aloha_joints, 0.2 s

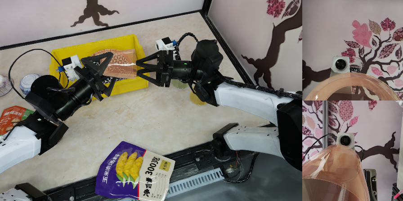R joints 16 64 24 43 -55 90, 254 -93 251, 33 94 3, 4 1 -100, 47. L joints -45 73 35 39 12 -93, 268 -9 273, 55 -84 3, 1 4 100, 71. Camera -112 -12 711, 48 -15 -87, -29 -96 0
[-0.788, 1.277, 0.619, 0.686, 0.216, -1.614, 0.77, 0.274, 1.116, 0.426, 0.751, -0.966, 1.579, 0.50]

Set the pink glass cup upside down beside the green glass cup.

[-0.795, 1.299, 0.643, 0.664, 0.235, -1.540, 0.33, 0.105, 1.018, 0.377, 0.643, -1.077, 1.583, 0.87]
